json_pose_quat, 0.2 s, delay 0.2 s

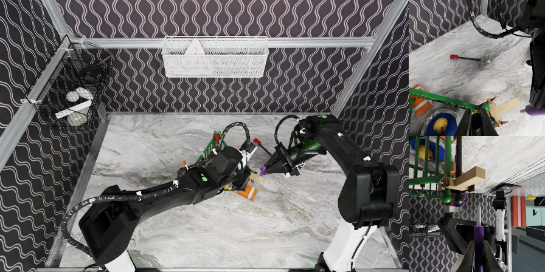R 286 -134 211, -22 84 -50, -97 -26 -1, 10. L 319 -75 190, 60 -60 -53, -72 -70 -2, 12. Camera -125 56 891, 63 1 -78, 0 -100 -1
{"right": {"position": [0.286, -0.134, 0.211], "rotation": [0.306, -0.689, 0.525, 0.395], "gripper": 0.010}, "left": {"position": [0.319, -0.075, 0.190], "rotation": [0.180, 0.802, -0.344, 0.453], "gripper": 0.012}}

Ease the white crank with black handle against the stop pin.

{"right": {"gripper": 0.000}, "left": {"position": [0.315, -0.075, 0.189], "rotation": [0.186, 0.803, -0.351, 0.445], "gripper": 0.000}}
